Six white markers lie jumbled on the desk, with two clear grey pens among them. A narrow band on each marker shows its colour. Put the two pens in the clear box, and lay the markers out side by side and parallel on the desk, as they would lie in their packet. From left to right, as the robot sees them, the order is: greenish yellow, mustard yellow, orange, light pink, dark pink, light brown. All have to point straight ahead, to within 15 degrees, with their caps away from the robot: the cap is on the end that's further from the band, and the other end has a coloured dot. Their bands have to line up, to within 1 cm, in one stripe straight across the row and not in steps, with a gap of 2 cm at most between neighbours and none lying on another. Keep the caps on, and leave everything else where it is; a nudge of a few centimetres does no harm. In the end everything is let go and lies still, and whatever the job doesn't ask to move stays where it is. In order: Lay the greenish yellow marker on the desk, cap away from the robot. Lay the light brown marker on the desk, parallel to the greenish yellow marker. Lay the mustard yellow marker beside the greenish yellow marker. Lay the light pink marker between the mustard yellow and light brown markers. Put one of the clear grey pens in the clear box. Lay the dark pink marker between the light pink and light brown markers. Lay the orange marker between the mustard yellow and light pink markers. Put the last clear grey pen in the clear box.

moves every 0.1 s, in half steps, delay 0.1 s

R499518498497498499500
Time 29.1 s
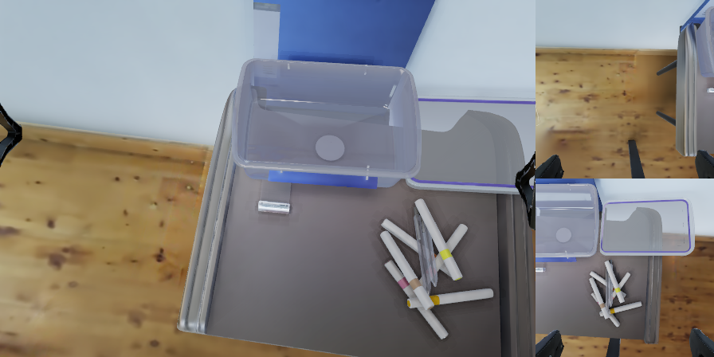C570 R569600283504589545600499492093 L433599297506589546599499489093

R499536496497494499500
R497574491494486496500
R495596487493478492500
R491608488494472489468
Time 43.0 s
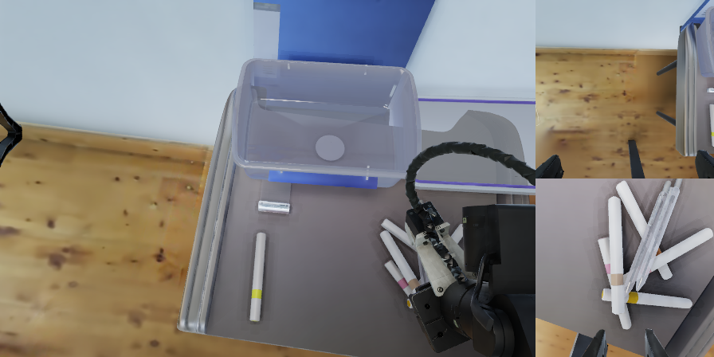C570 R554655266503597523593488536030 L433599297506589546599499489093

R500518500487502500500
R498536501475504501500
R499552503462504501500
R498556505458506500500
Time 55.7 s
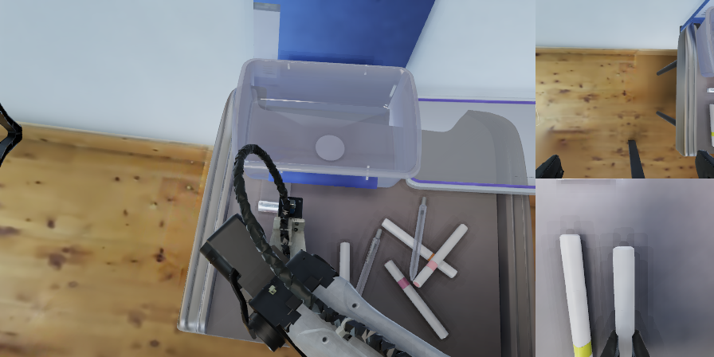C570 R506672273501597524600502490011 L433599297506589546599499489093

R490492508504498505490
R493494505
R495496504
R497496503
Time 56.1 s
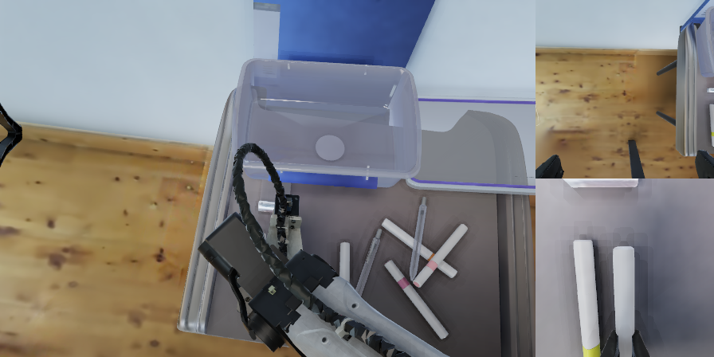C570 R504672274499597525600504491011 L433599297506589546599499489093

R498496501
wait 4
R498508501497500497490
R496518501494500494490
R498524501493500492490
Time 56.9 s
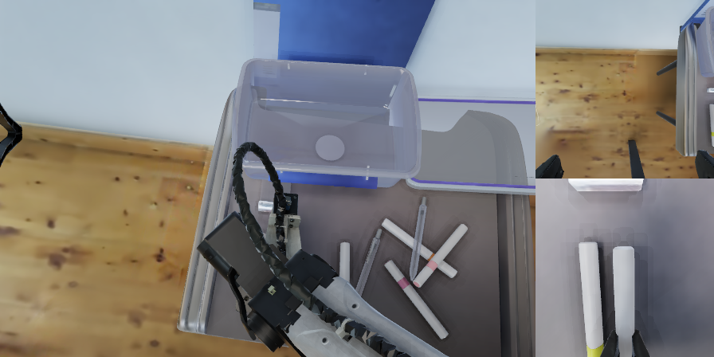C570 R503671274498596526600505491011 L433599297506589546599499489093

R503532497490500491490
R509530490490502491490
R508522493494502494490
R506516494494502496490
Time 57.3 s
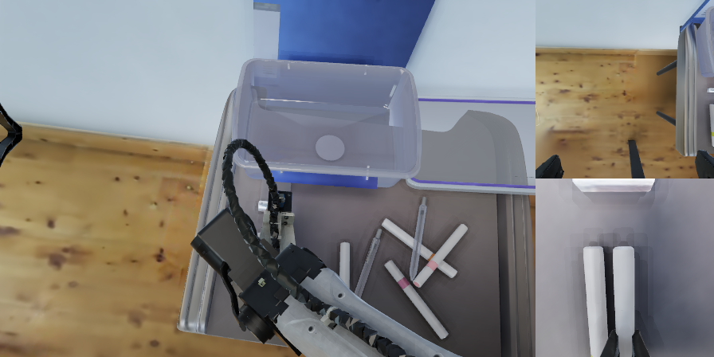C570 R503673275499597525600503492011 L433599297506589546599499489093

R508516493496502495490
R508516493496502495490
R509516495496502495490
R509514495496502495514
R507510495497502497510
R506492498503502501507
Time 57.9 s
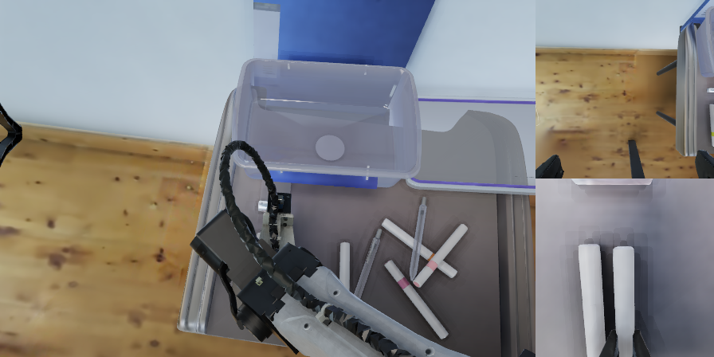C570 R503674274500597523600502492017 L433599297506589546599499489093

R504476499506502506500
R528442507519508512500
R550410514531514521500
R596412529536528517511
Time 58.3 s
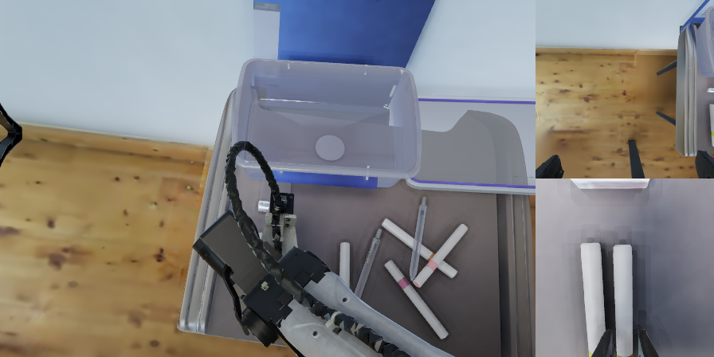C570 R504670274497596527599505491020 L433599297506589546599499489093

R633430545532538507511
R658470549521544494517
R665494544515544488511
R662500543512542485506
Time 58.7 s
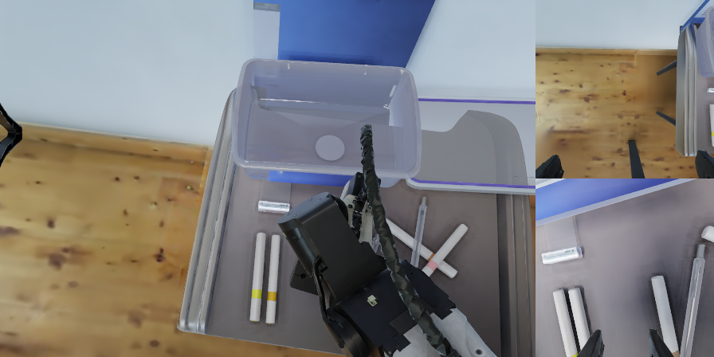C570 R524660281499591541594515470038 L433599297506589546599499489093

R661498546512540487500
R640490545515534488500
R619490542513528489500
R573494527509514490500
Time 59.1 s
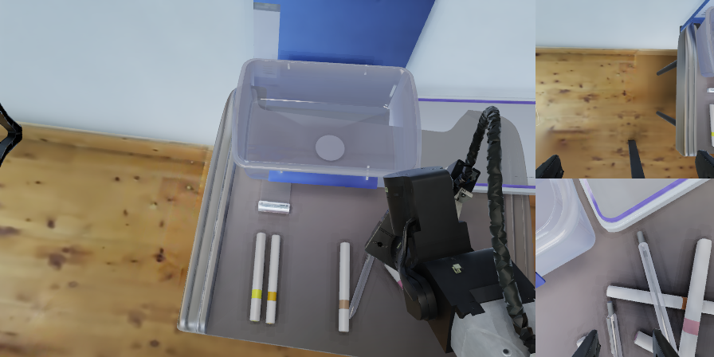C570 R549660287514589543583512446040 L433599297506589546599499489093

R541498519505504492500
R518494515506498494500
R513492512506498494500
R510492509507500495500
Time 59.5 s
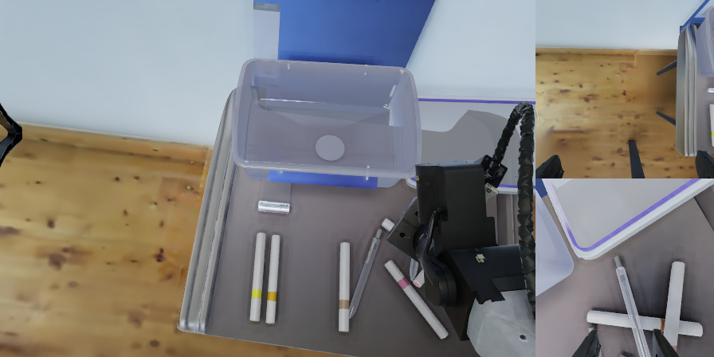C570 R555661289518589543582511443040 L433599297506589546599499489093

R510494509505500496500
R511494507505500496500
R511494507505500496500
R508496505
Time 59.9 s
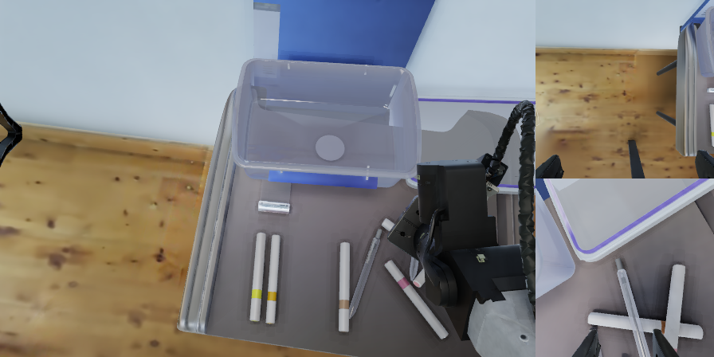C570 R555660290518588544582511443040 L433599297506589546599499489093

R505496502
hold
hold
hold
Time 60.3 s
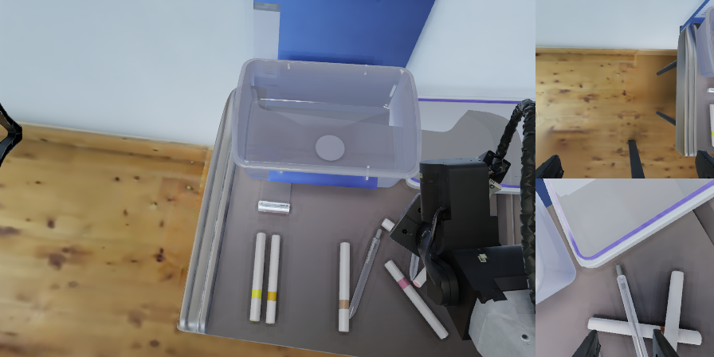C570 R556660291519587545582511444040 L433599297506589546599499489093

hold
hold
hold
hold
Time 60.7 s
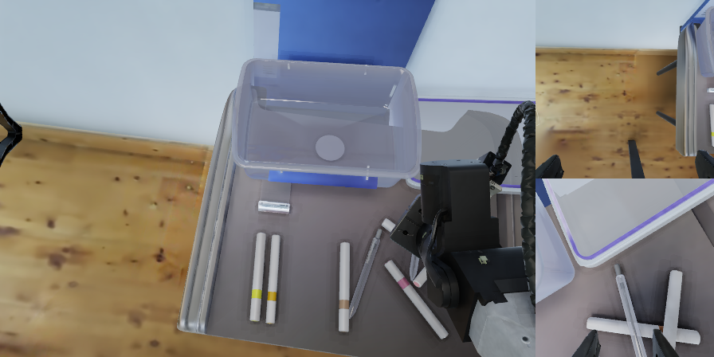C570 R556660290519587545582511444040 L433599297506589546599499489093

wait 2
R503498484488504509500
R508496469479508518500
R513494442461512538500
R509488424449516553500
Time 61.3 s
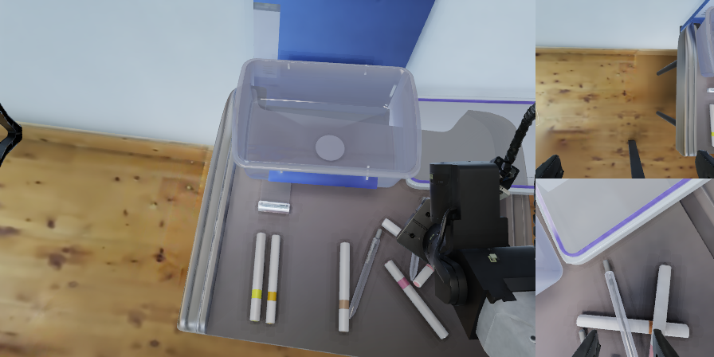C570 R559660287518590540579510440040 L433599297506589546599499489093

R497494433454510549495
R479506442461500540495
R469512456472494527491
R471506474483494519494
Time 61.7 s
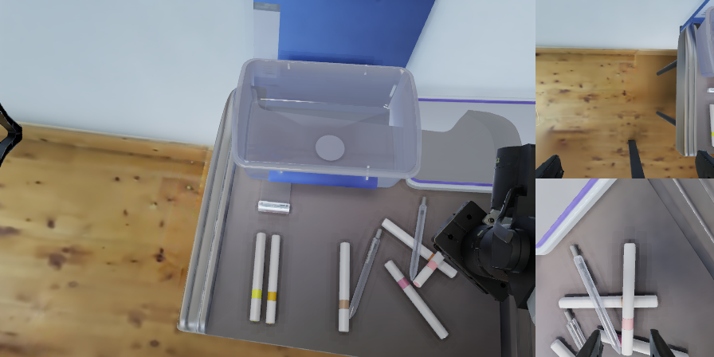C570 R563658280504597523571513431035 L433599297506589546599499489093

R481500490491496512500
R487498498495496510500
R487496500495498508500
R489496500496498508500
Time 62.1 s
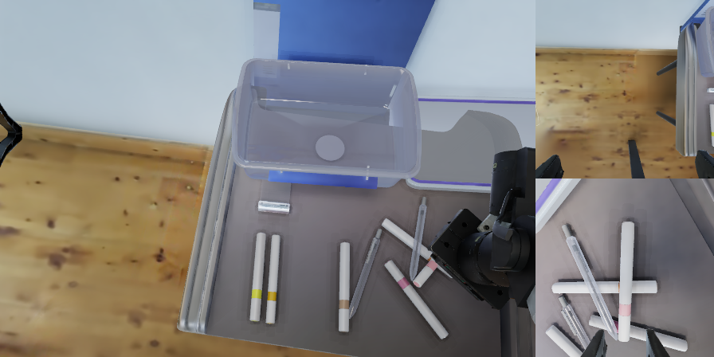C570 R561659278500598519572513432031 L433599297506589546599499489093

R490498502498498505500
R494500500
R496500499
hold
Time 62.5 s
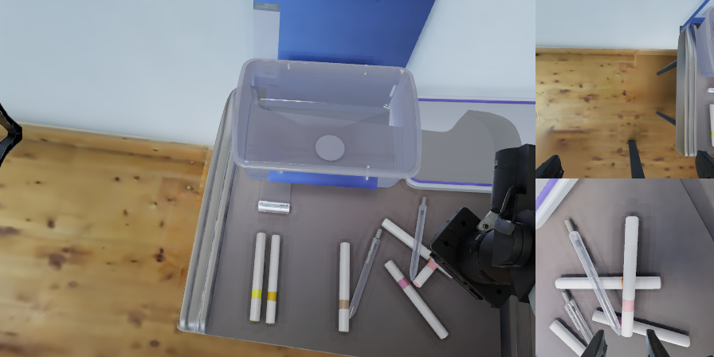C570 R560659278497598518572514432031 L433599297506589546599499489093

hold
hold
R501518502490502502500
R499534504482504504500
R499552503474506505500
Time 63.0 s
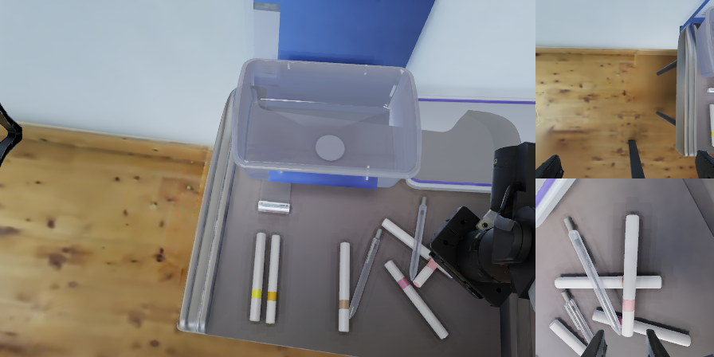C570 R560660278496599515572513431031 L433599297506589546599499489093

R497558499472506506500
R500550500476506504500
R501540502482504502500
R501526502488504502500
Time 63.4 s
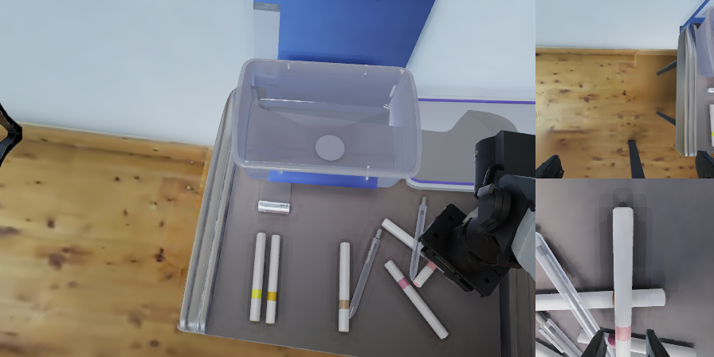C570 R560669278493600499571504430031 L433599297506589546599499489093

R501518502492504501500
R499512498496504499500
R498510494
R500508494
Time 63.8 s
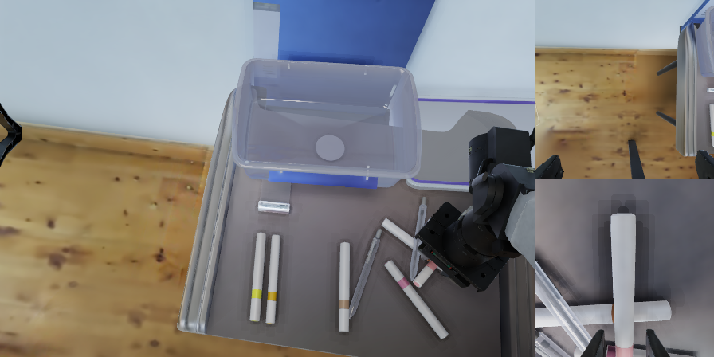C570 R560671278493600495571502429031 L433599297506589546599499489093

R500508494
R499508492496504499488
R499508492496504499488
R499506492496504499485
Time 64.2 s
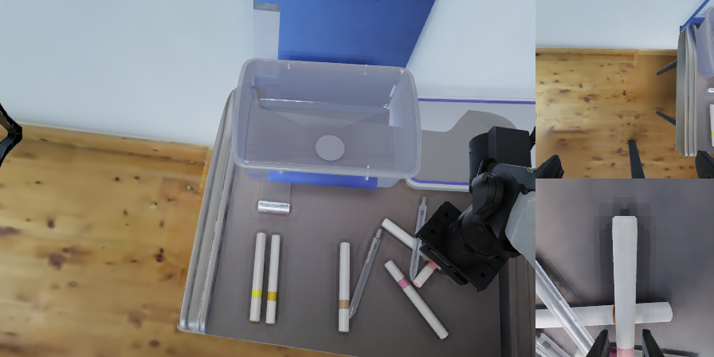C570 R560671279493600496571502429023 L433599297506589546599499489093

R499506492497504499491
R499504492497502499485
R499504492497500499488
R499504492498500501490
